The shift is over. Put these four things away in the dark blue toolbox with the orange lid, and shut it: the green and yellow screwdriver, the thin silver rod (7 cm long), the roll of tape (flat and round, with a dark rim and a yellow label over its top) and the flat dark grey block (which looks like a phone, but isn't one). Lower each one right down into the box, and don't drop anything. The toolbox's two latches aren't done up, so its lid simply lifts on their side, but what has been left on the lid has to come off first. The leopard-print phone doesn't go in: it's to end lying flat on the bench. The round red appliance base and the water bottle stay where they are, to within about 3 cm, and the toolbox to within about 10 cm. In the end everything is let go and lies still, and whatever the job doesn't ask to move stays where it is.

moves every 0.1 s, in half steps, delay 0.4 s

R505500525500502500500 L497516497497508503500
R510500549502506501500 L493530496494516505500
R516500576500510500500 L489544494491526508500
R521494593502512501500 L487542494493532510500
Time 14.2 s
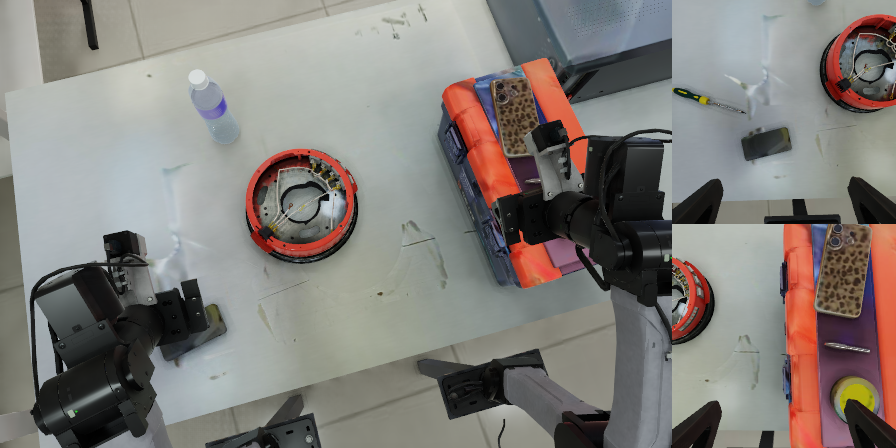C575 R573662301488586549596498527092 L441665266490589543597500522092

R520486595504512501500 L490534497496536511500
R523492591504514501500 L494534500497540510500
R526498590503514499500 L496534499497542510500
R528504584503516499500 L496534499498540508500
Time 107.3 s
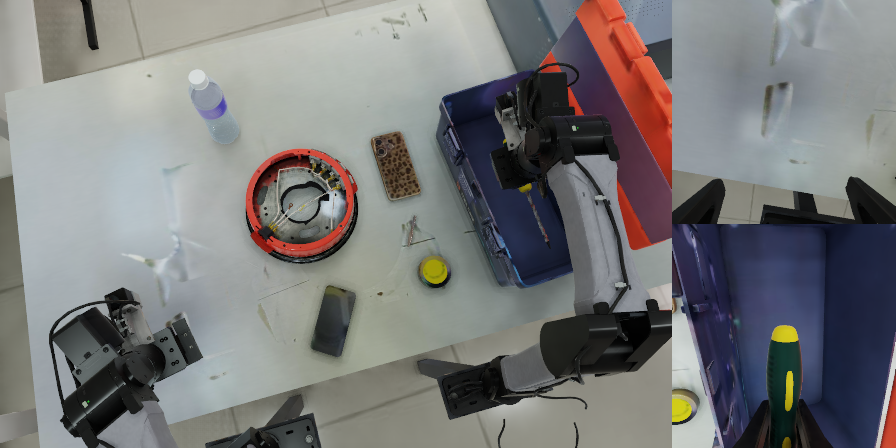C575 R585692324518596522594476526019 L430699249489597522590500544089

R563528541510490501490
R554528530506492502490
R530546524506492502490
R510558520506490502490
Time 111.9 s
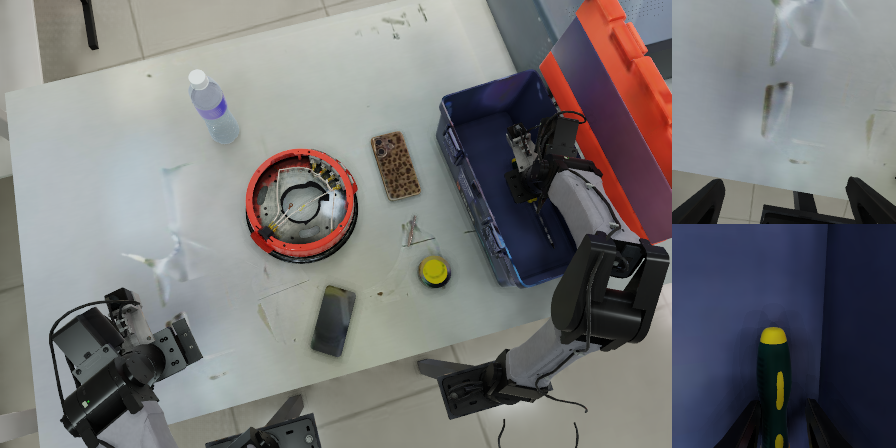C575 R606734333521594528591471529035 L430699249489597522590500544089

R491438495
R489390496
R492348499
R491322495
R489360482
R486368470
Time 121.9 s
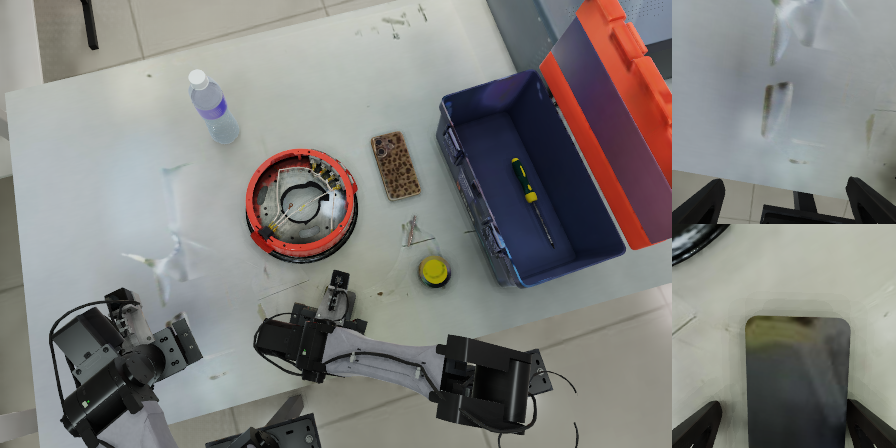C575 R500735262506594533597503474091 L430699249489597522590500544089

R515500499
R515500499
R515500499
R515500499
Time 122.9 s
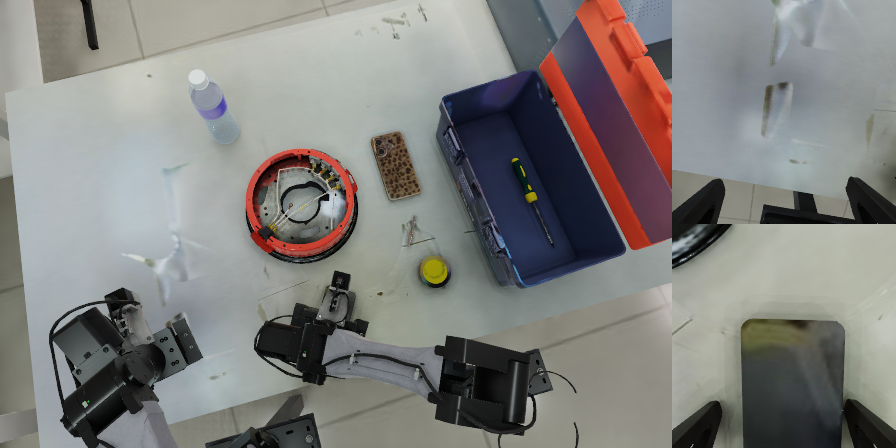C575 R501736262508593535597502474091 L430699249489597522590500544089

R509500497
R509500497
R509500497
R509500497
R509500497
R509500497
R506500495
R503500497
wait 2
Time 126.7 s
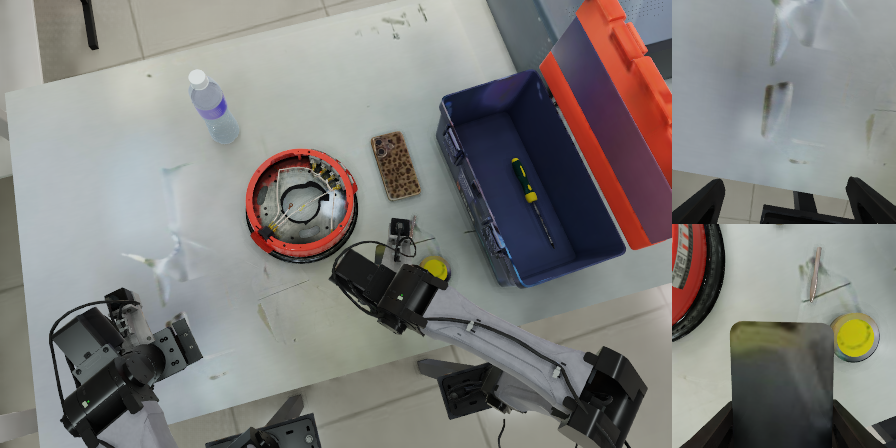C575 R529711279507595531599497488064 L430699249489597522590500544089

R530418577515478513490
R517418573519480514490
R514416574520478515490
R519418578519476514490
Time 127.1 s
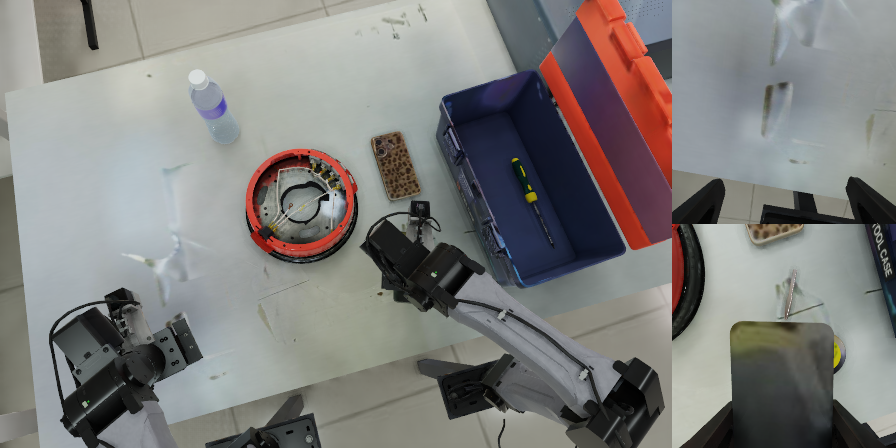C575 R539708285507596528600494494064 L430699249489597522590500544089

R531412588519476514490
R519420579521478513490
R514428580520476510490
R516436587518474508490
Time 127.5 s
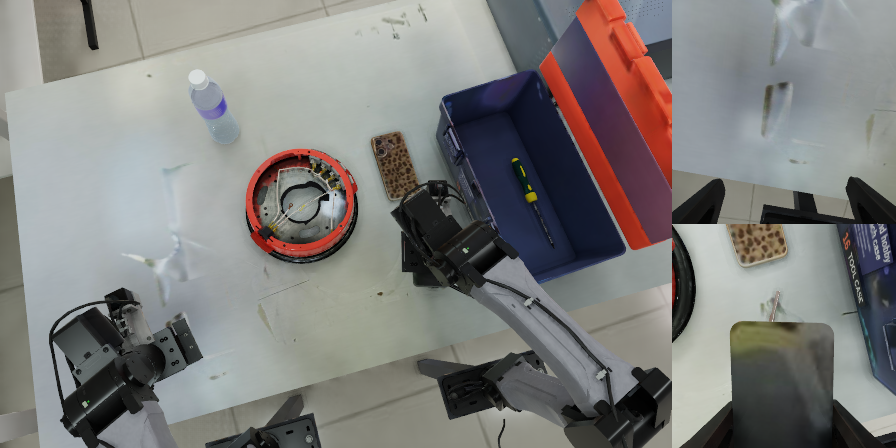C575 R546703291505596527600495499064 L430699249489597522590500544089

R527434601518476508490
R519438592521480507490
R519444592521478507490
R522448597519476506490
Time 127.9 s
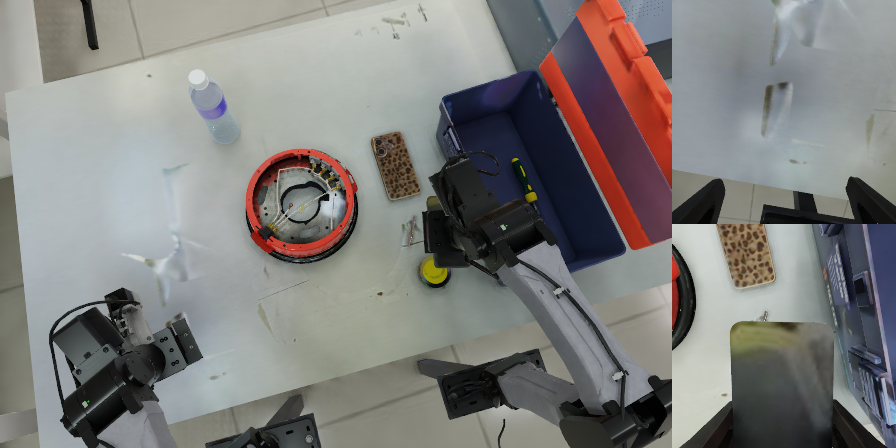C575 R553696299501596527600498505064 L430699249489597522590500544089

R534450610518478508490
R527452599521480507490
R527456595523478507490
R528458597523476507490
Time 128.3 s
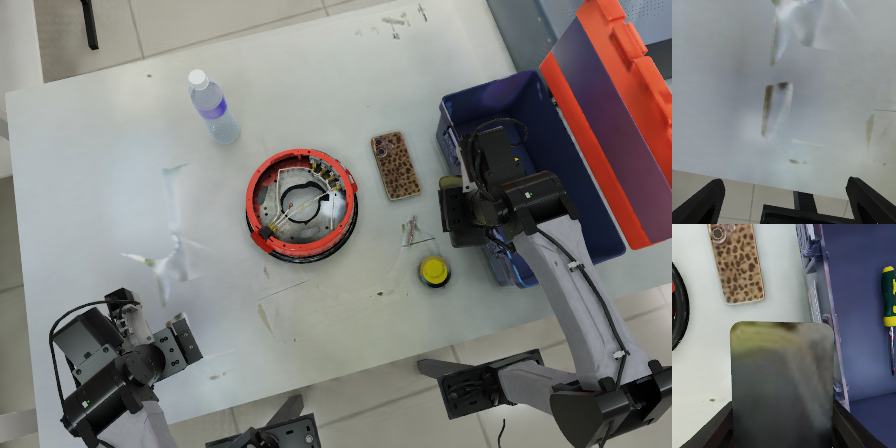C575 R559693307499596526599498511064 L430699249489597522590500544089

R538460611523478507490
R531462600523482505490
R532466598524480503490
R534470599523478505490
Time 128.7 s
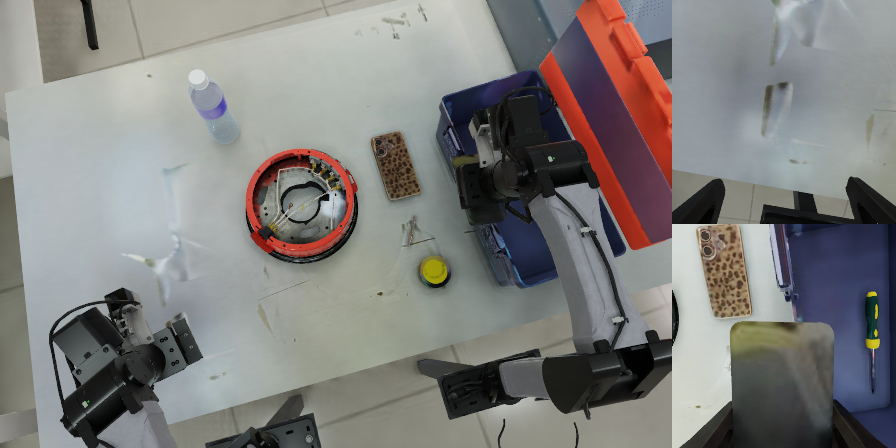C575 R566692317496597525599499517064 L430699249489597522590500544089

R544472613525478506490
R538472598524482503490
R534488591524486503490
R528500589524488503490
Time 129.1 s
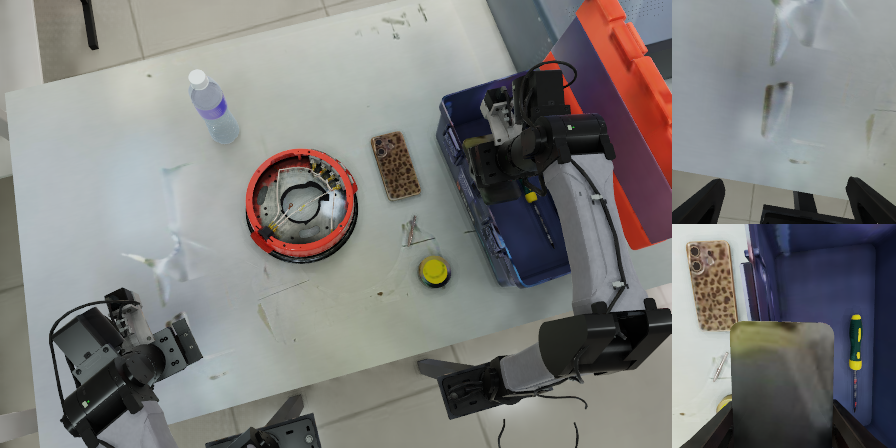C575 R572692326494597524597501522064 L430699249489597522590500544089

R536512598524490503490
R533502594527492502490
R522512589531494501490
R512520580533494502490
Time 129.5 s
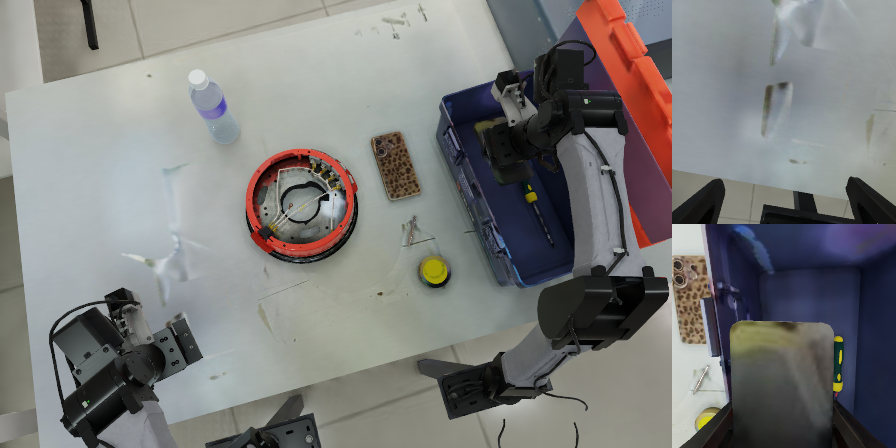C575 R579695335492597523596502527064 L430699249489597522590500544089

R508540574533494502490
R508530568530494503490
R509532570533494502490
R510534575535496503490
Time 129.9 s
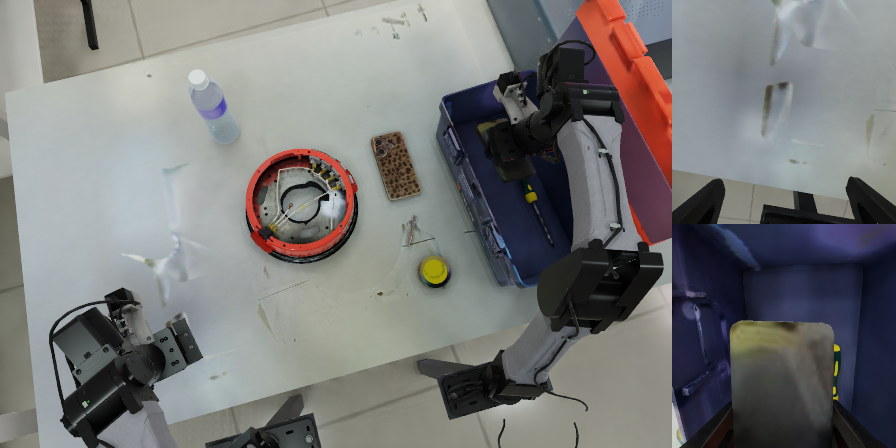C575 R583704339491598520596503528064 L430699249489597522590500544089

R509552570533496502490
R509552570533496502490
R510544575533496502490
R511536577533496502490
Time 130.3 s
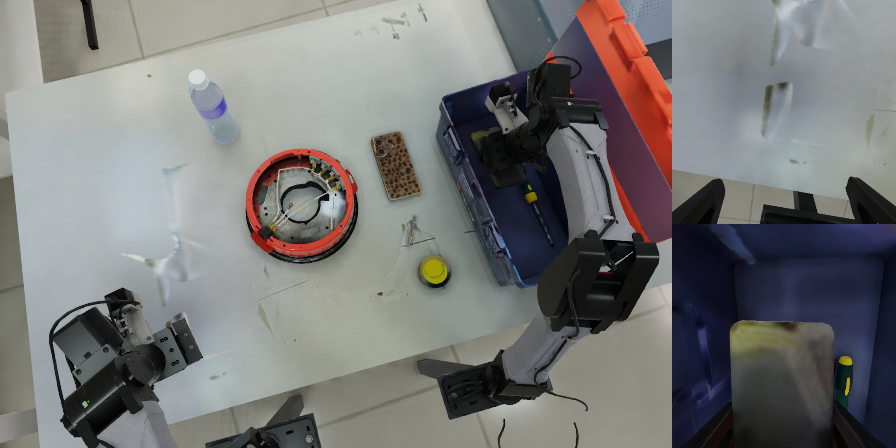C575 R583715339490598520596504529064 L430699249489597522590500544089

R511516577533496502490
R510508575533496502490
R509504570531496501490
R508506566529496501490
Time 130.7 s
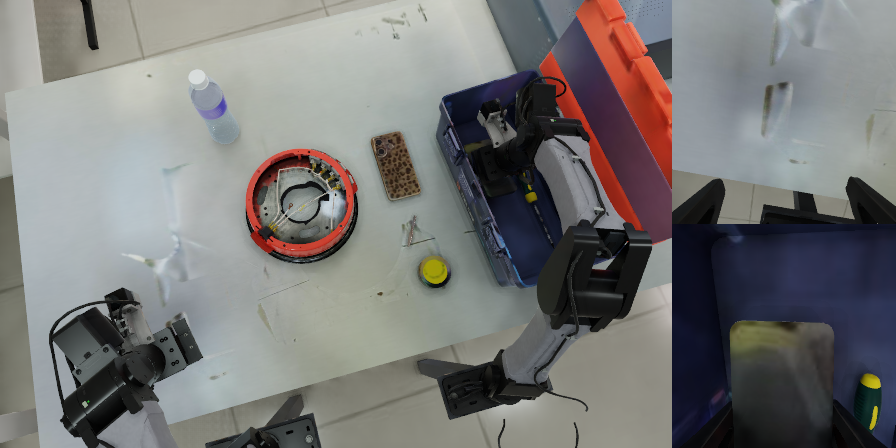C575 R583727338490598520596504529064 L430699249489597522590500544089

R509506564527496502490
R508504561527496502490
R508504561525498502490
R508508555522498503490
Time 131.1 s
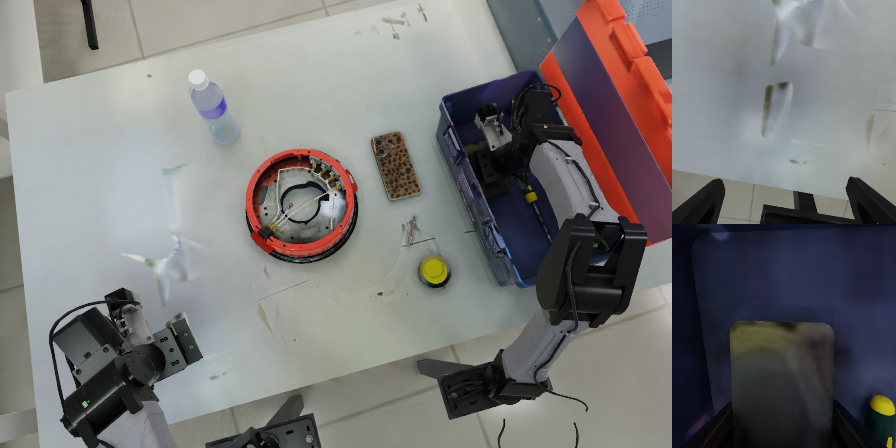C575 R583732340490597522596503529064 L430699249489597522590500544089

R509512551520498502490
R508512549520498502490
R509510545518498502490
R508508542516498503490
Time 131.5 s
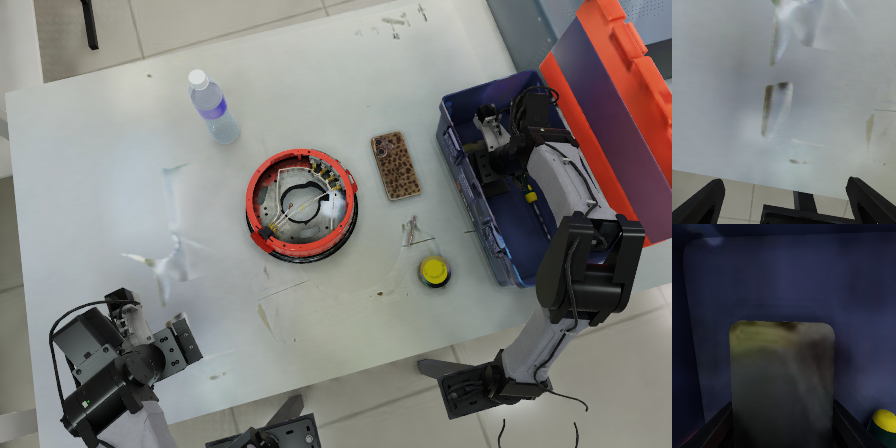C575 R583734341490596525596502529064 L430699249489597522590500544089

R508508540514498502490
R508506540514498502490
R509506538514496502490
R508506540514496502490
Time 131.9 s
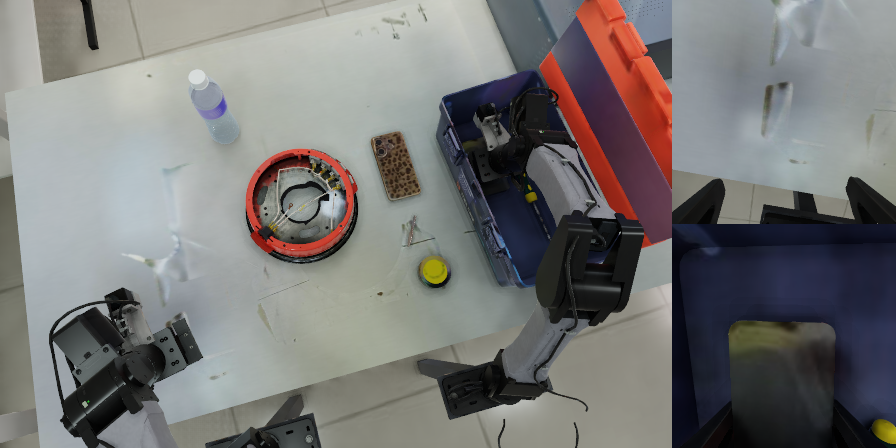C575 R583734343490596528596501529064 L430699249489597522590500544089

R508506540514498502490
R509506538514498502490
R509506538514498502490
R508506540514498502490
R508506540514498502490
R509506538514498502490
R509506538514498502490
R508506540514498502516
R508506540514498502516
R508506540514498502514
R508502540514498502500
R508502540514498502500
R507502538514498502500
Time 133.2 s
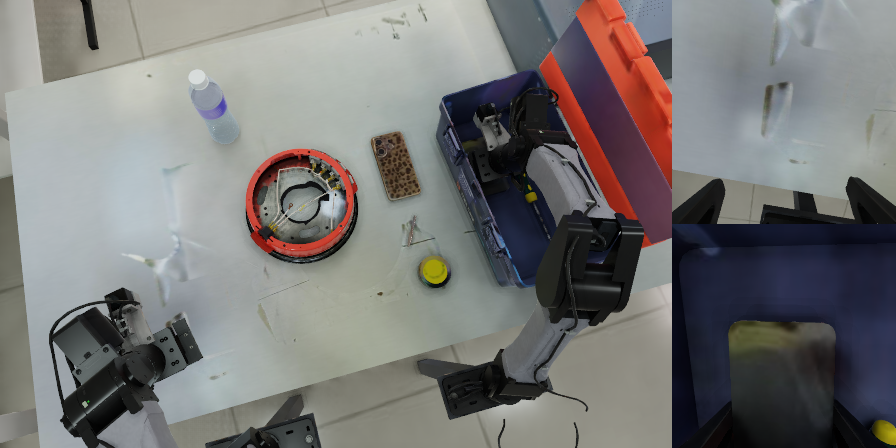C575 R583735343490596527596501530071 L430699249489597522590500544089

R507468538515498500500
R507432538515498500500
R507384538515498500500
R508340540516498501500
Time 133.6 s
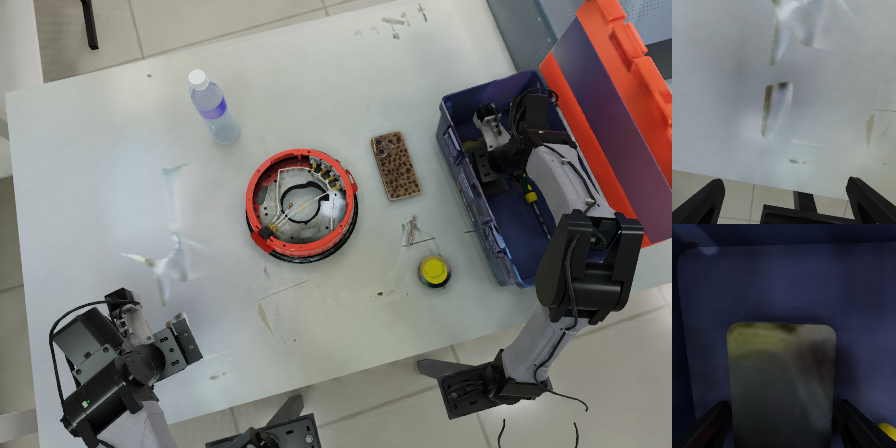C575 R583735343490596528596502530078 L430699249489597522590500544089

R506362533516498501500
R506350521515498500500
R503338509512498502500
R494316500512498502500
R494352500513498500500
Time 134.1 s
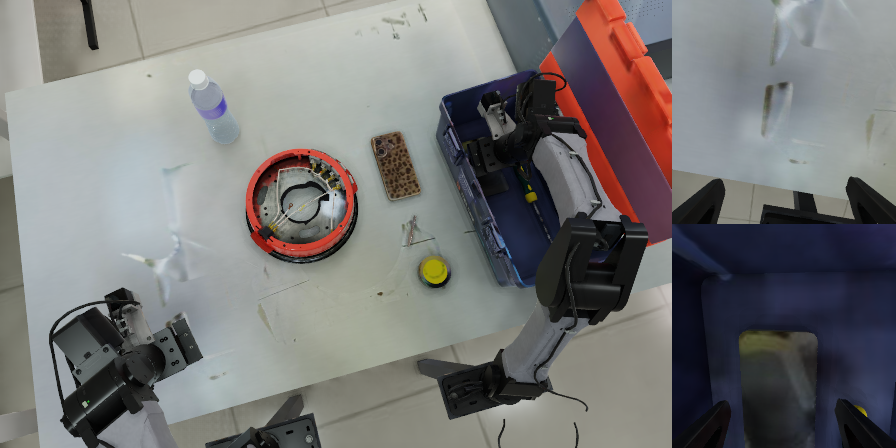C575 R583725346490595528596501530078 L430699249489597522590500544089

R484362478508498501500
R470390455502500501505
R456392448506500500505
R444400440509500499500
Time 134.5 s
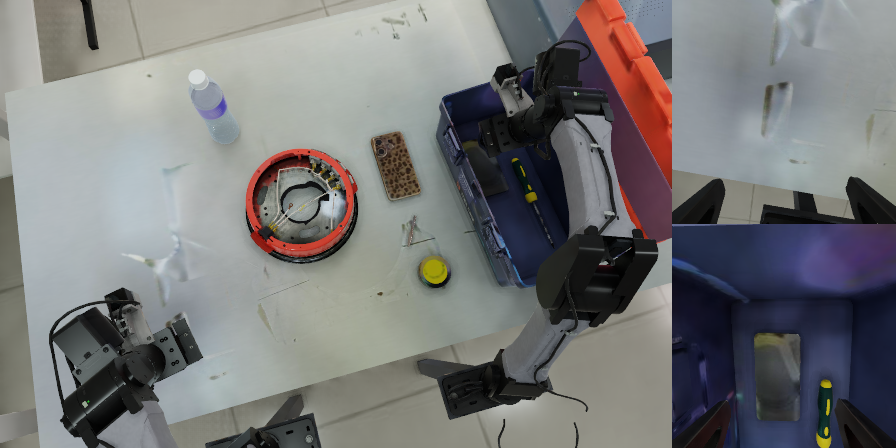C575 R584706348490595530595501530078 L430699249489597522590500544089

R458414455511502497500
R463432452511504497500
R463454446509506497500
R453464437508506496500
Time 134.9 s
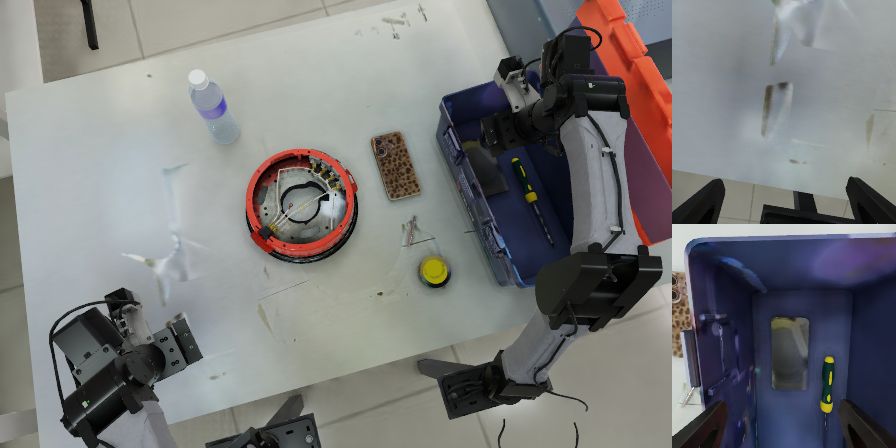C575 R579695341489596526595503531083 L430699249489597522590500544089

R460458456511506497500
R460456460515506499507
R463464457515508499507
R454472446513508498500
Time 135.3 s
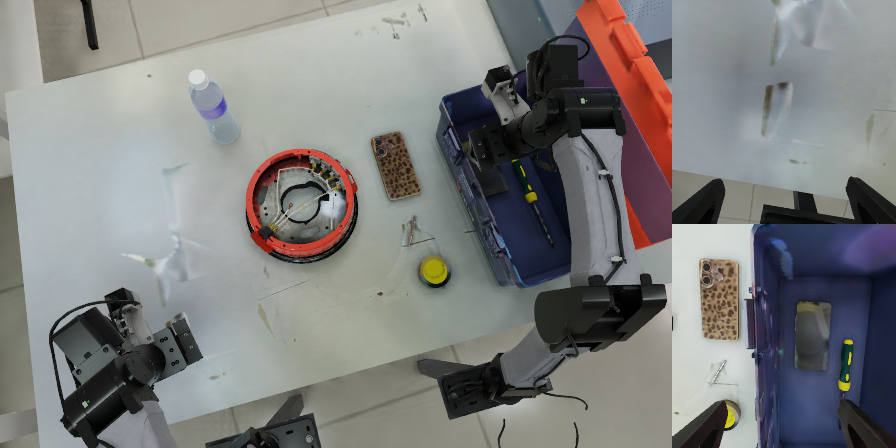C575 R572690331489596524595503532083 L430699249489597522590500544089

R462466463515506499500
R464470468517508499500
R465480464515508499500
R457490451515508499500
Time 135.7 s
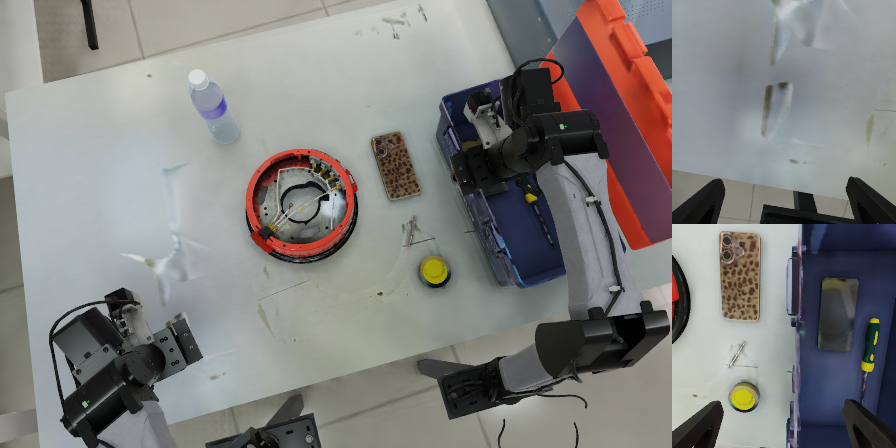C575 R564690320490597520595504531089 L430699249489597522590500544089

R464482469519508500500
R467488477520508502500
R469498480522510503500
R464512469518508502500
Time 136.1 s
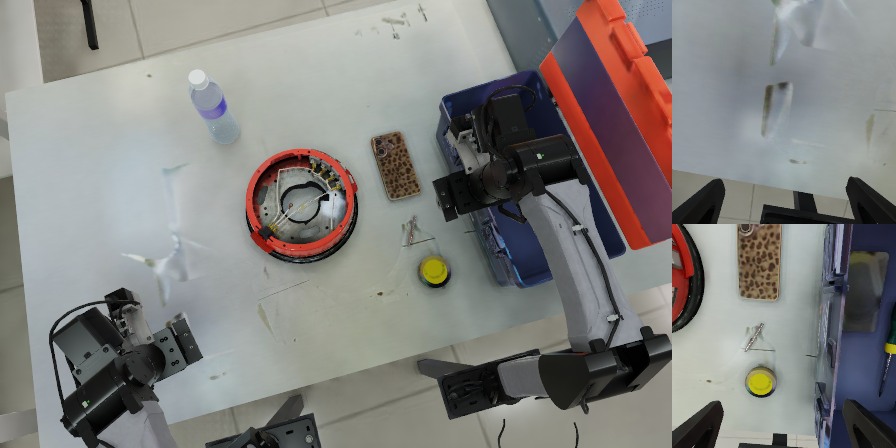C575 R558691310492598517595503531089 L430699249489597522590500544089

R467502485520508502500
R473506493523508505500
R477516493523510505500
R475530479522508505500
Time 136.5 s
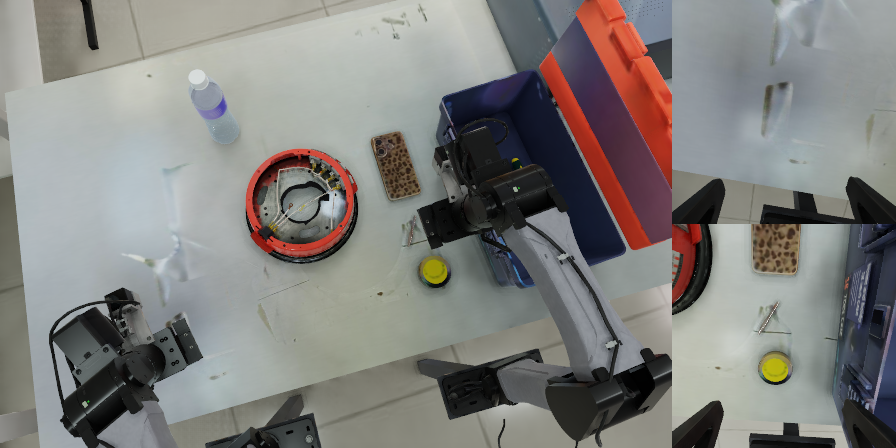C575 R552695299494599514595502531089 L430699249489597522590500544089

R474514496521508507500
R489520509523508507500
R500526519525508508500
R506536513523506507500
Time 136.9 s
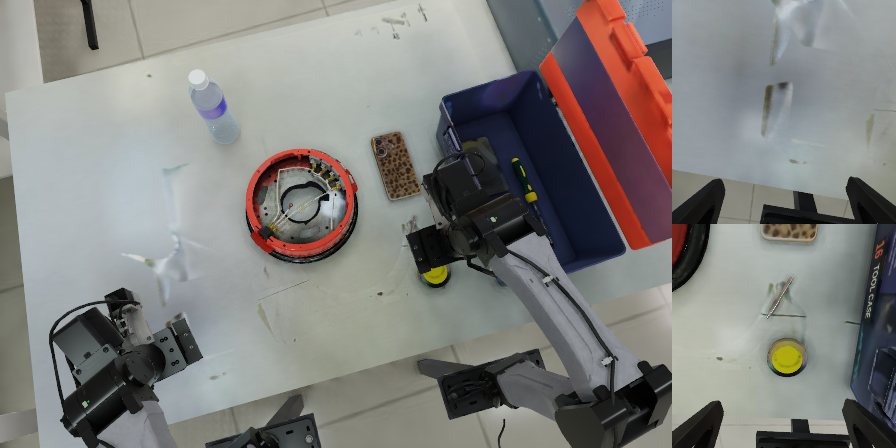C575 R550703290496599511595500530089 L430699249489597522590500544089

R502520521523504507500
R497510535526504510500
R497506541526504510500
R502506540526504510500
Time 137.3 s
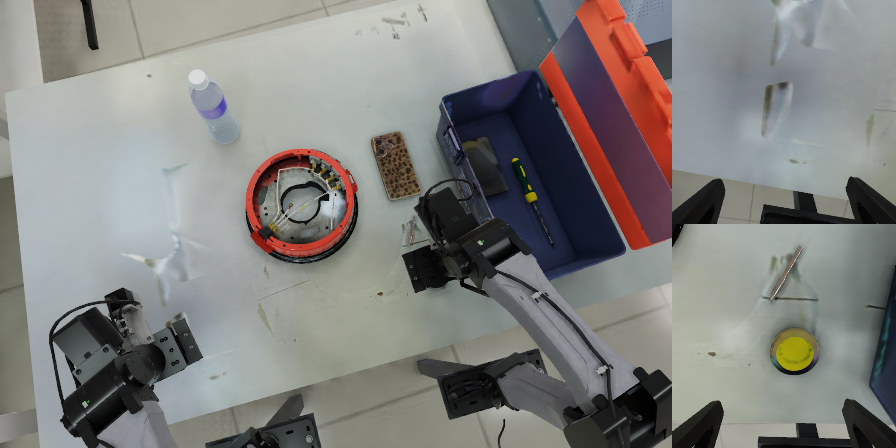C575 R550712283498600509596500529089 L430699249489597522590500544089

R500502540525502508500
R495496541525500508500
R493490542525498508500
R493490542523498507500
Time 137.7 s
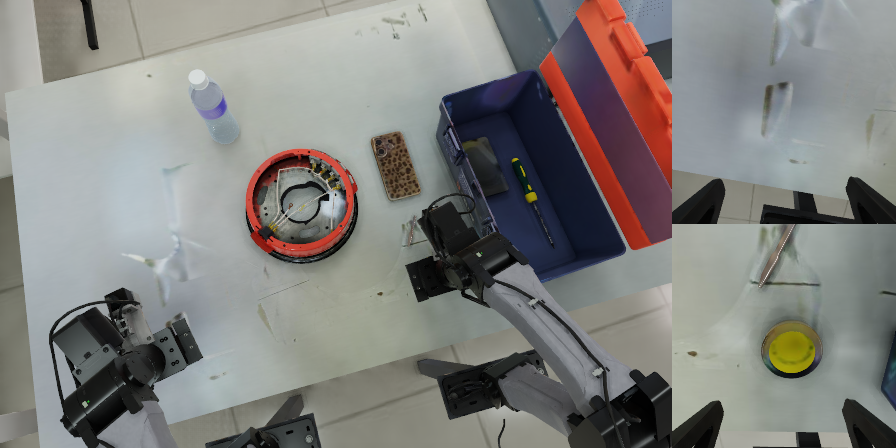C575 R552719281498600509596499528089 L430699249489597522590500544089

R494490540523498507500
R494492540521498507500
R492492537521498507500
R492486539521498507500
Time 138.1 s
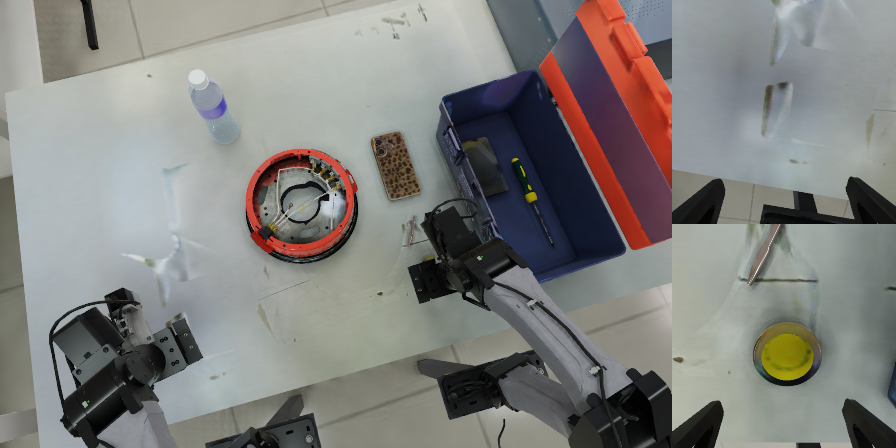C575 R554722281498599510596500527089 L430699249489597522590500544089

R490484539521498507500
R490480539521500507500
R490480537519500506500
R490480537519500506500
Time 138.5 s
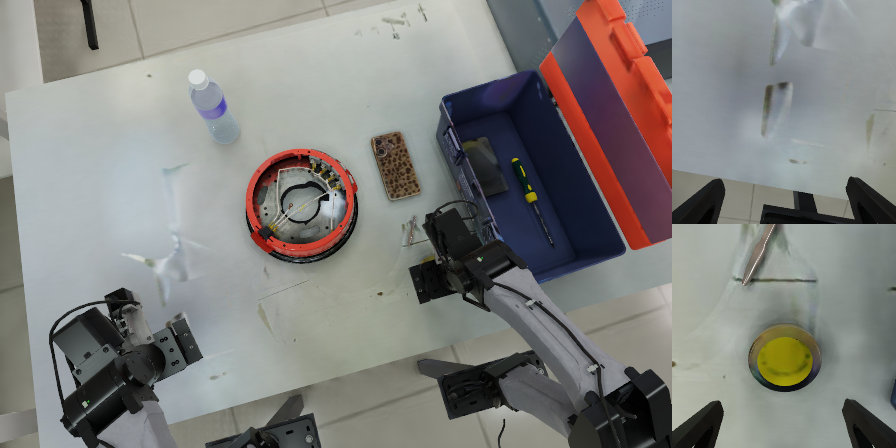C575 R554724281497599511596500527089 L430699249489597522590500544089

R491480535519500506500
R491480535519500506500
R490480537519500506500
R490480537519500506500
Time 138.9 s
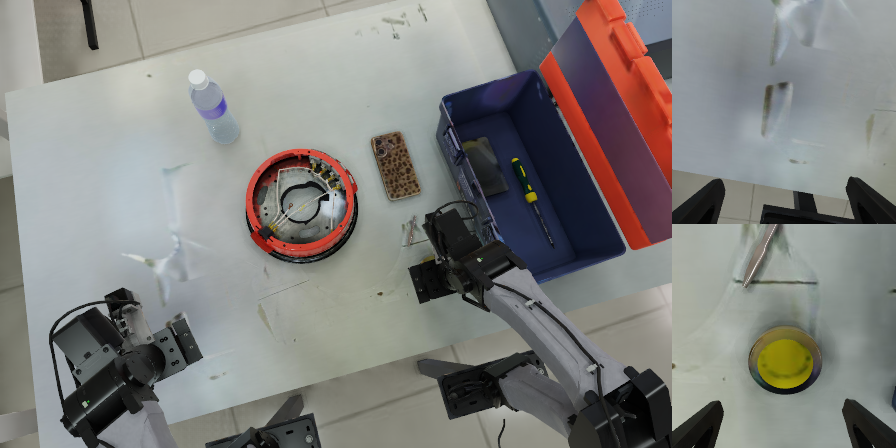C575 R554724281497599511596500527089 L430699249489597522590500544089

R490480537519500506500
R490480537519500506500
R491480535519500506500
R493480534517500505500
R496482526513498504500
R498486520512498502500
R496486520510498501500
R496486518510498501500
R496486518510498501500
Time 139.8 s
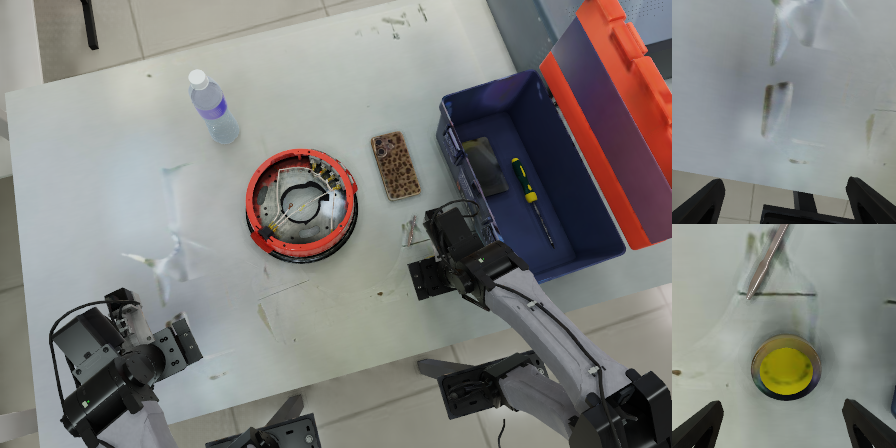C575 R553724283495599515596501527089 L430699249489597522590500544089

R496486518510498501500
R496486518510498501500
R496486518510498501500
R496486518510500501500
R497488516510500503500
R496490513508500502500
R497492510
R498494508
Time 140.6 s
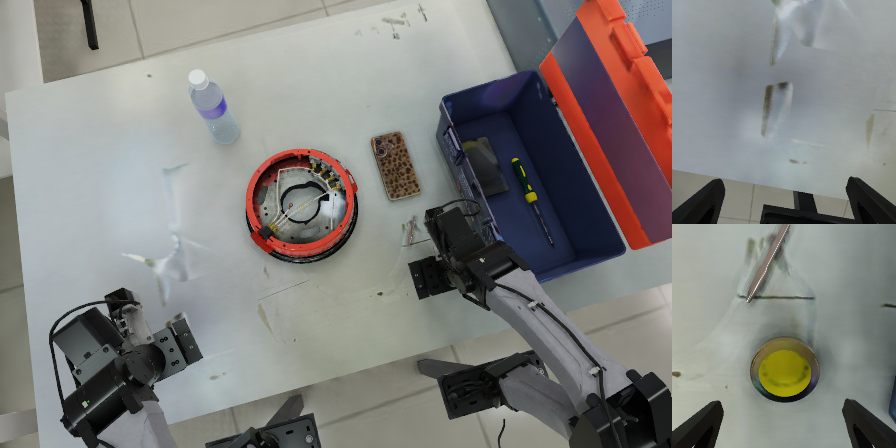C575 R553723284495599516596500527089 L430699249489597522590500544089

R498494508
R498494508
R498494508
R498494508
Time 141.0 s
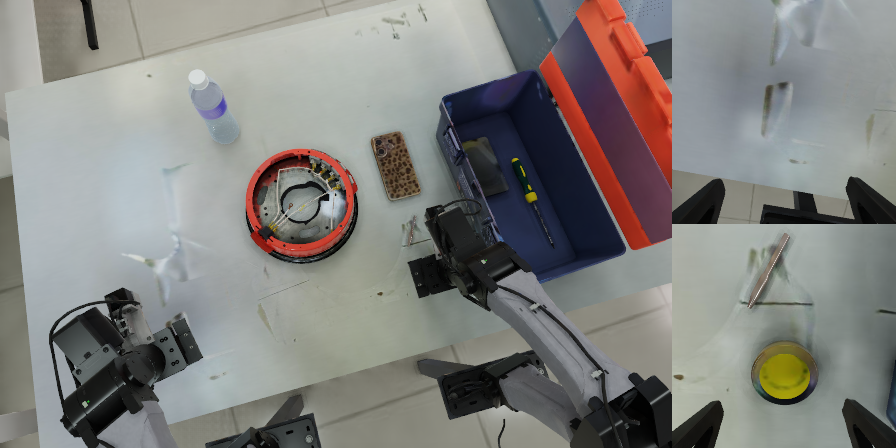C575 R553723285495598518596500527089 L430699249489597522590500544089

R498494508
R498494506
R498494506
R498496506
R499496504
R499496504
R499496504
R499496504
R499498504
R499498504
R501516503
R503532499
R503534497
R507544492
R506542495
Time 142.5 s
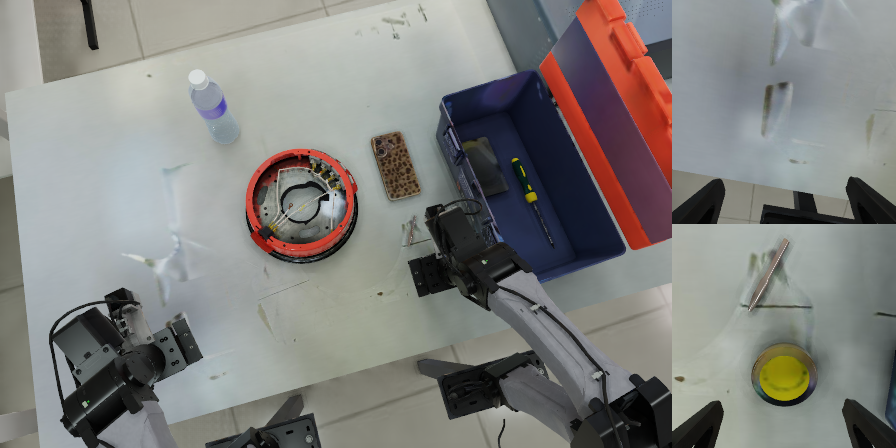C575 R553722285494598519596500527089 L430699249489597522590500544089

R506546494
R504540493
R504540493494502498500
R504538493495502496500
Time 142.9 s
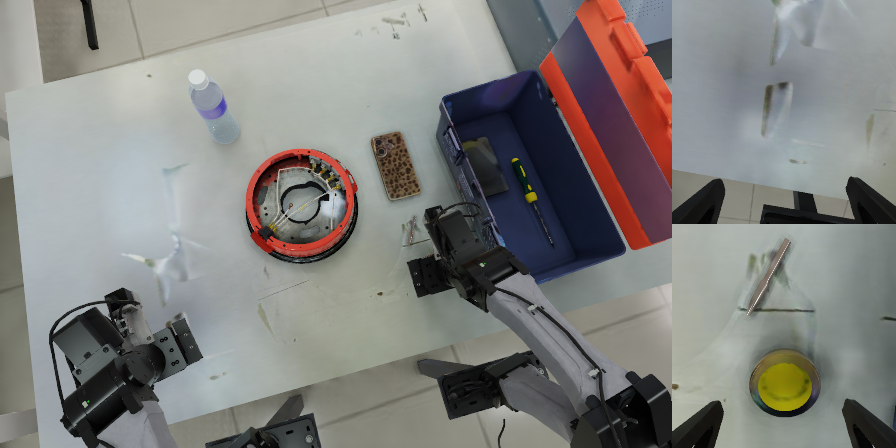C575 R553726286493597521596501527089 L430699249489597522590500544089

R505540491493502496500
R506538489493502496500
R506538489492500498500
R506538489492500498500
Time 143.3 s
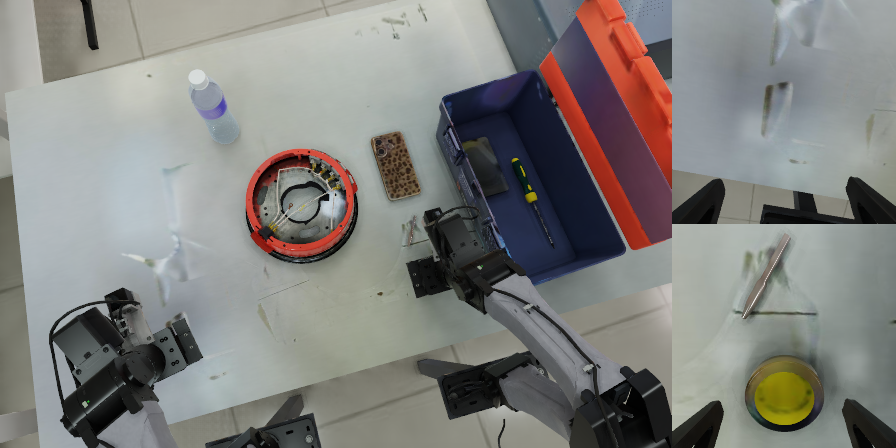C575 R553729286493597523596501527089 L430699249489597522590500544089

R506532487492500498500
R506528487492500498500
R506522487492500498500
R506522487492502498500
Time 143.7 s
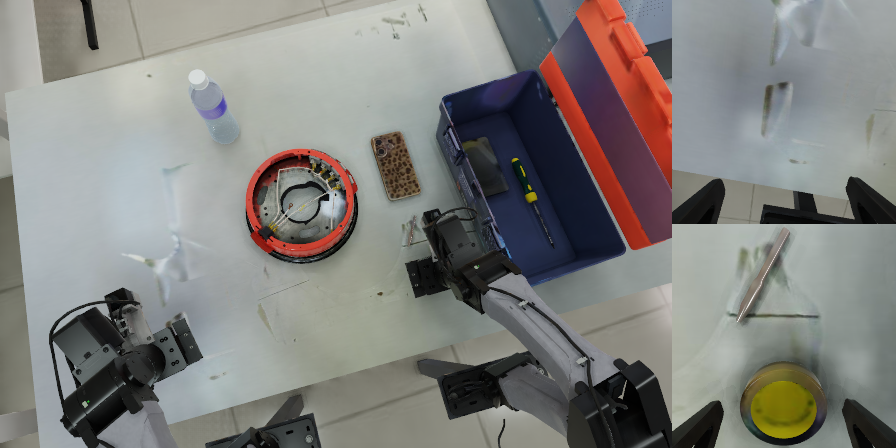C575 R553732286493597523596500527089 L430699249489597522590500544089

R507522485490502497500
R507522485490502497500
R507522485490502497500
R507522485490502497500
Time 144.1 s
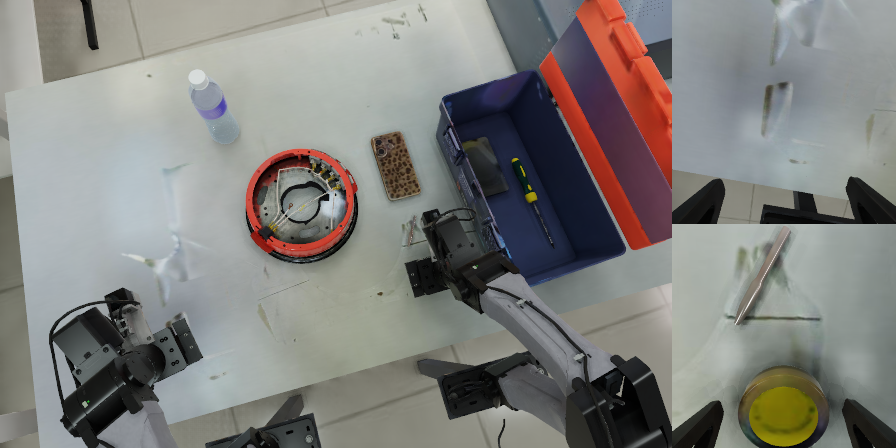C575 R553732287493597523596500527089 L430699249489597522590500544089

R507522485490502497500
R507520485492502498500
R504512489
R502506494
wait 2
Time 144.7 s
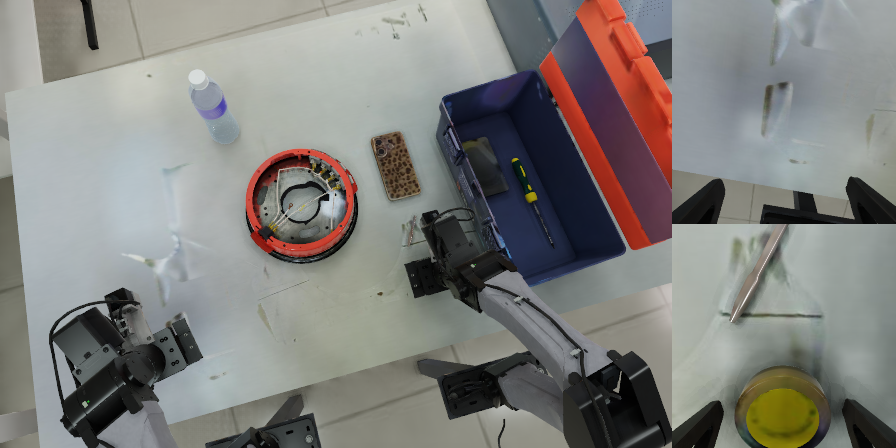C575 R553734286494598521596500527089 L430699249489597522590500544089

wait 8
R498500499500500500460
R498500499500500500460
R498500499500500500460
R498500499500500500460
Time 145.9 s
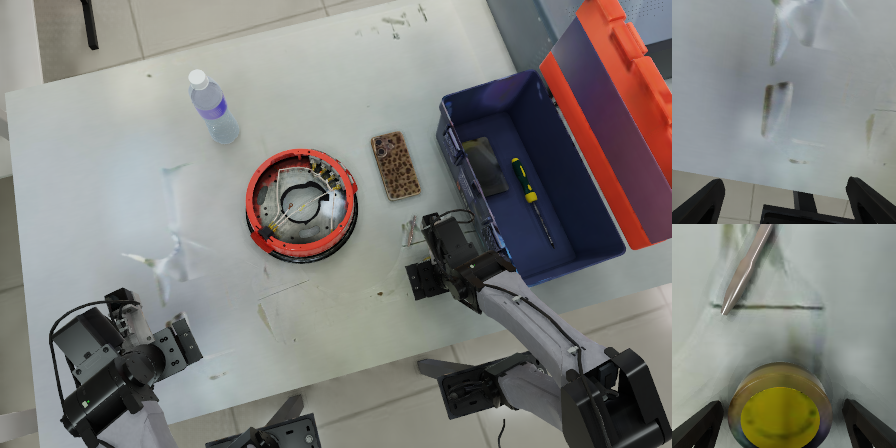C575 R554735285495598520596500527089 L430699249489597522590500544089

R498500499500500500460
R498500499500500500460
R498470499
R498438499
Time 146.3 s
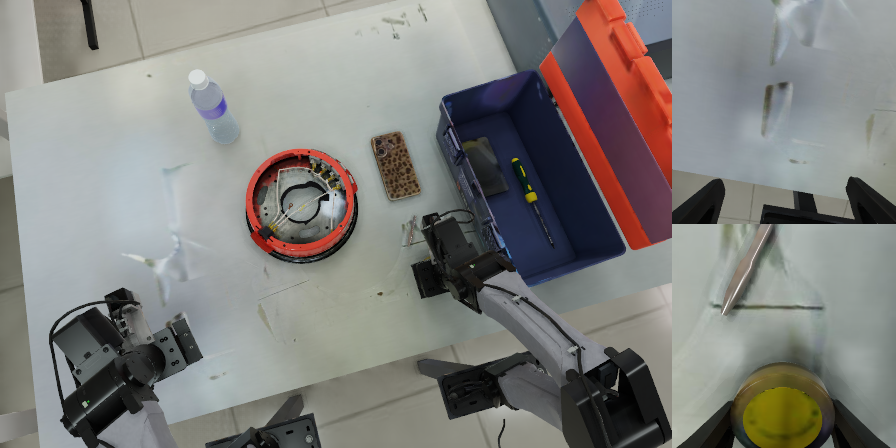C575 R554735285495598520596500527066 L430699249489597522590500544089

R501392503
R500350506
R507330504503498503490
R520334490
